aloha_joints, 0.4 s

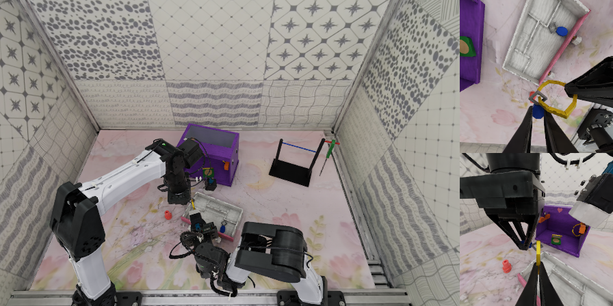R joints 76 116 37 78 58 0, 238 49 131, 95 30 -3, 31 -95 2, 4. L joints -37 107 93 -75 1 46, 283 91 143, 0 -4 -100, -99 -12 1, 17. Camera -117 -56 884, 63 -1 -78, -1 -100 1
[-0.646, 1.862, 1.626, -1.302, 0.014, 0.807, 0.18, 1.327, 2.028, 0.640, 1.358, 1.004, -0.002, 0.04]

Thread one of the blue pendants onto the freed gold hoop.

[-0.645, 1.865, 1.625, -1.314, 0.020, 0.807, 0.14, 1.327, 2.028, 0.640, 1.358, 1.001, -0.003, 0.00]
